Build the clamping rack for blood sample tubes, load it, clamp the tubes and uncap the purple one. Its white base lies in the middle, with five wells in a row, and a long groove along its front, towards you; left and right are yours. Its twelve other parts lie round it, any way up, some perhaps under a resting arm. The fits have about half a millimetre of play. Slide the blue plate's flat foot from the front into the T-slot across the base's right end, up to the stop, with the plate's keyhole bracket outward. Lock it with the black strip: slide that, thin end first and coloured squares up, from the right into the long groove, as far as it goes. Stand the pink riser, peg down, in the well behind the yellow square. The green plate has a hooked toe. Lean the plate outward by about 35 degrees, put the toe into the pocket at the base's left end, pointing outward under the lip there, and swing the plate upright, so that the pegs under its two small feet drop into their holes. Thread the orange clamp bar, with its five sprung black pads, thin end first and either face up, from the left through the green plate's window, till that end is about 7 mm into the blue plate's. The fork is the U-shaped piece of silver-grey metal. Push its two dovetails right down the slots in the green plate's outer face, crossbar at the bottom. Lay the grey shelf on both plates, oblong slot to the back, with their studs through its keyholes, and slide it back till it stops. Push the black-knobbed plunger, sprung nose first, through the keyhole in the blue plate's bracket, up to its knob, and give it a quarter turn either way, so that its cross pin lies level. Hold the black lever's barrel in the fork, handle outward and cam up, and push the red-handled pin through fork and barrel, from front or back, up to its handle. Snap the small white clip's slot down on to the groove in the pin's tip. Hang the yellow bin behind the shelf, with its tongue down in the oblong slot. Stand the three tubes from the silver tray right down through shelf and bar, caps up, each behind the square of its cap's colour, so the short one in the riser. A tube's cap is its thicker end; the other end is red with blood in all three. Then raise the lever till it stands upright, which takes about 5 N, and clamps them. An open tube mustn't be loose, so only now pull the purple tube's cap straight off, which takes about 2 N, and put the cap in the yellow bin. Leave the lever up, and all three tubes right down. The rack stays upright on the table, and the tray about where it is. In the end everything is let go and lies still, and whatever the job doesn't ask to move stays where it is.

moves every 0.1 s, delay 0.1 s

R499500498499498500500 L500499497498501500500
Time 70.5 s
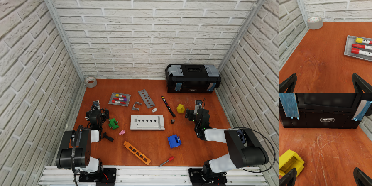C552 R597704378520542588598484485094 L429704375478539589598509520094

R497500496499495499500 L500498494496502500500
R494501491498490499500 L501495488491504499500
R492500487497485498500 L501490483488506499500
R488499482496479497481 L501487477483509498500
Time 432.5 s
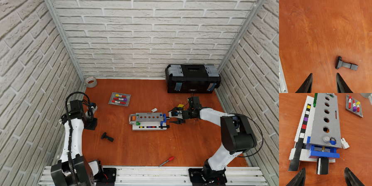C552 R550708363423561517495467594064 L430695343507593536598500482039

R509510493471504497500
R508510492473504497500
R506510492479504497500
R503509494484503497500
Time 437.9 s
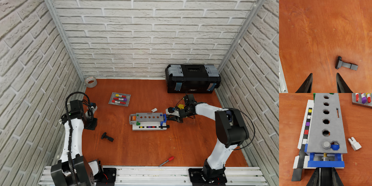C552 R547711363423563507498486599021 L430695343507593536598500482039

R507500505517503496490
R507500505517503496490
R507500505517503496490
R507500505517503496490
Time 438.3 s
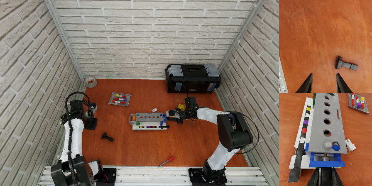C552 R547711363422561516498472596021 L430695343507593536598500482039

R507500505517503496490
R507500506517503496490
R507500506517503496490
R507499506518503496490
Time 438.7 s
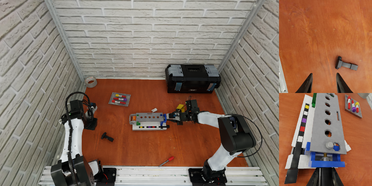C552 R547711363422558524498460592021 L430695343507593536598500482039

R507499506518503496490
R507499506519504496490
R507499506519504496490
R507499506519504496490
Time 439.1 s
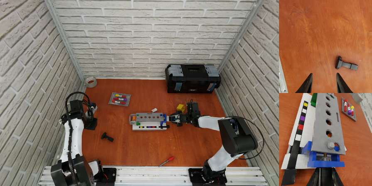C552 R547711363422554532499448585021 L430695343507593536598500482039

R508499506518504496490
R507498506518504496490
R508498506516504496490
R508498506515504496490
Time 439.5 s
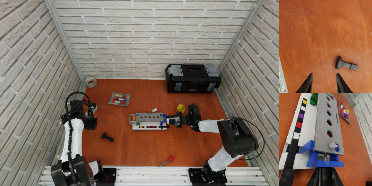C552 R547711363422548539499437577021 L430695343507593536598500482039

R508498506511504496490
R507499506508504496490
R507499506506504496490
R507499506506504497490
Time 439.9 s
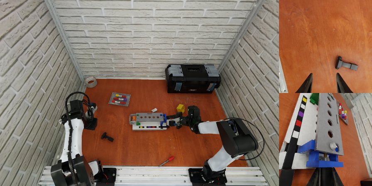C552 R547711363422546542499432573021 L430695343507593536598500482039

R507499505506504497490
R507499505506504497490
R507499506505504497490
R507499506505504497490
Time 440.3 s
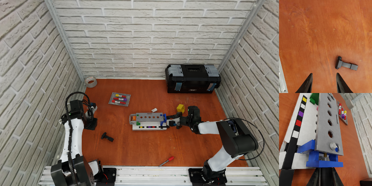C552 R547711363422546542499431573021 L430695343507593536598500482039

R507499506505504497490
R507499505505504497490
R507499506505504497490
R507499505505504497490
R507499505505504497490
R507499506505504497490
R507499506505504497490
R507499505505504497490
R507499505505504497490
R507499506505504497490
R507499506505504497490
R507499506505504497490
R507499505505504497490
R507499506505504497490
R506499505504504497490
R507499505504504497490
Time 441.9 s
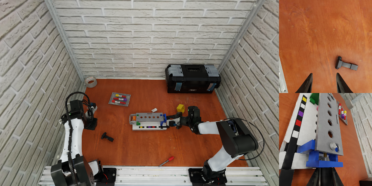C552 R547711363422546542499431572021 L430695343507593536598500482039

R507499505504504497490
R503499502502502499490
R499500499500500500490
R499500499500500500534
R500500500500501500534
R501500501500501500528
hold
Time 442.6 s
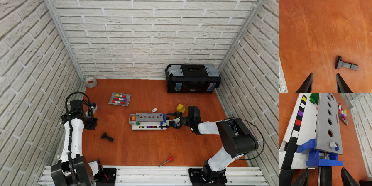C552 R547711363422546543499431572053 L430695343507593536598500482039

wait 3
R503498499 L501501500500502500500
R505497498 L502501499499504501500
R510494494 L505503497498508504500
R515490491 L507505496497513506500
R517484488 L511507493495518508500
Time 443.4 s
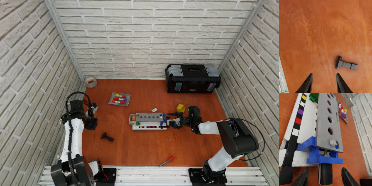C552 R549711363423547544500432573054 L430695343507593536598501479039

R515481485 L511509491494521510500
R510481484500497501500 L512511489493524512500
R507483484498497501500 L511512488492525513500
R508486485495501501500 L511513487492525513500
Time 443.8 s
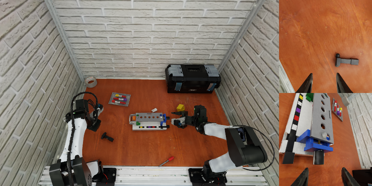C552 R554705362425546547501430571054 L434696342506595532591508459039

R510487487493505502500 L510514486492524513500
R515488488490510502500 L509514486491524513500
R520492488487515503500 L509514486491525513500
R525497488484520503500 L509513487491525513500
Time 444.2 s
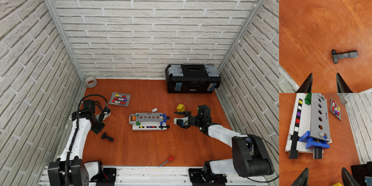C552 R558700359427547549506433574054 L439698340502596526577515438039

R528501487482522503500 L509514486491525513500
R528503486481524503500 L508515486491524514500
R529503487481524503500 L508514486491524514500
R529505486480524503500 L507514486491524514500
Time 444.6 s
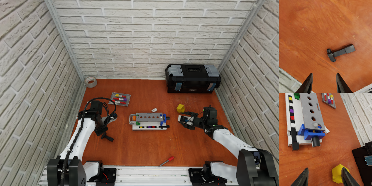C552 R566697357437552557524444579054 L443700338497598522556520420039

R530505486480524503500 L507513486491524514500
R529504486480525503500 L507513486491524514500
R529500488482525503500 L507513486490524514500
R529496490483525503500 L506513486490524515500
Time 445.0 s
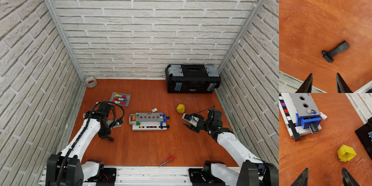C552 R575699353449562560544459580054 L447703336491598518533520408039

R530494491484525503500 L505513486490524515500
R530494490484524502500 L505513486491524515500
R529494489484524502500 L505512486491524515500
R529494489484524502500 L505512486491524515500
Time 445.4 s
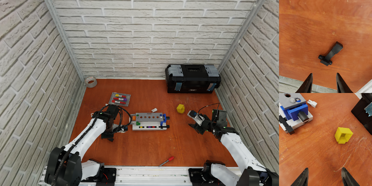C552 R584698351463571560564472572054 L452705334484597516507517402039

R529494488484524502500 L504512487491524515500
R529494488485524502500 L503512487491524515500
R529495487485524503500 L503511486491524516500
R528496487484524503500 L502510487492522515500
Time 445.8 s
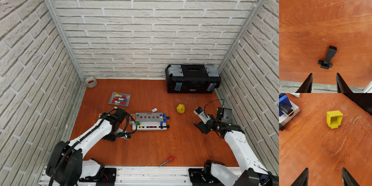C552 R593696349475579556580483558054 L456708332477596516481512403039

R528497487483524503500 L501509488493520514500
R519497490488517502500 L496507490494513511500
R517497489489516501500 L494505492495509509500
R516497489490515501500 L493504493495507508500
